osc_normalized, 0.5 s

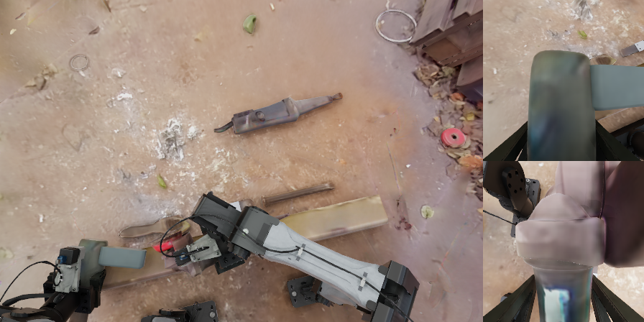R 153 65 170, -8 40 -91, 99 17 -1, 70. L 168 366 153, 54 -20 -81, -35 -94 0, 64. Camera 99 10 949, 31 -7 -95, -23 -97 0

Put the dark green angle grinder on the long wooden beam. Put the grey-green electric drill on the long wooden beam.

[0.002, 0.002, -0.120, -0.001, -0.002, 0.001, 0.38, 0.001, -0.004, -0.121, 0.000, 0.000, 0.000, 0.48]
